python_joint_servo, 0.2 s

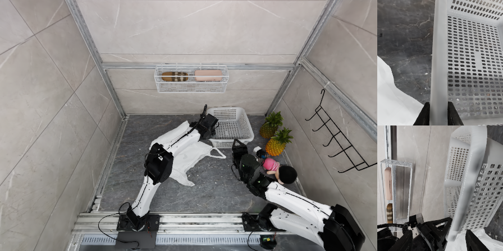R joints 38 59 25 22 38 85, 317 -184 225, 99 0 -17, -17 -21 -96, 60. L joints -41 128 115 -40 -9 -45, 451 -61 145, 54 -28 -80, 1 -94 33, 18. Camera -120 68 897, 65 0 -76, 0 -100 1
right.servo_j([0.671, 1.022, 0.433, 0.377, 0.660, 1.481])
right.gripper.move(0.060)
left.servo_j([-0.719, 2.240, 2.003, -0.699, -0.152, -0.787])
left.gripper.move(0.018)

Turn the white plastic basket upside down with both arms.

right.servo_j([0.661, 1.034, 0.443, 0.404, 0.648, 1.492])
left.servo_j([-0.733, 2.193, 2.049, -0.730, -0.206, -0.866])
left.gripper.move(0.000)
